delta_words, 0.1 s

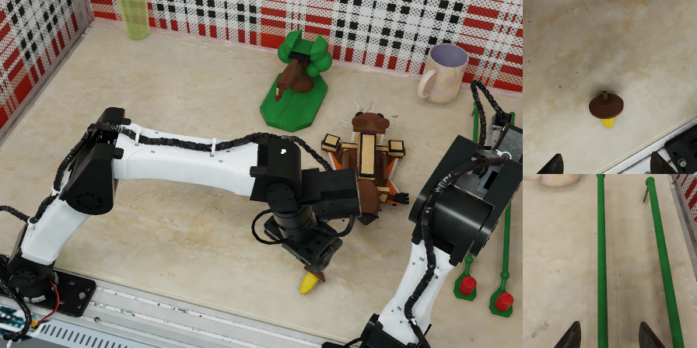R 437 878 748, 24 63 74, 96 -2 -30, 44. L 83 839 527, 23 97 13, 70 -7 -71, 68. Camera 952, 0 77 64, 100 0 0

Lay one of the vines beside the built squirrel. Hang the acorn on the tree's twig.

R left 2 down 3 away 15 tipaway 2 ccw 3 tipleft 1 open 1 L right 6 down 24 near 5 tipaway 2 ccw 5 tipleft 4 open 1
